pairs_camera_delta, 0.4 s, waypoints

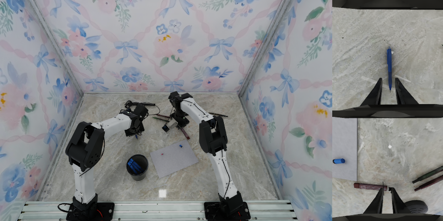R 72 98 1010, -4 61 79, -62 -63 46, 19. L -189 119 989, -18 29 94, 93 -27 26, 28. Camera 888, 1 -63 -78

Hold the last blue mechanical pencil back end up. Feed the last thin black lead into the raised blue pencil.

R: position x=+7 y=+10 z=+0 rotation rx=-2.2 ry=+1.3 rz=-0.8 grip=+1 | L: position x=+0 y=+0 z=+0 rotation rx=+0.4 ry=+0.1 rz=+0.0 grip=+1
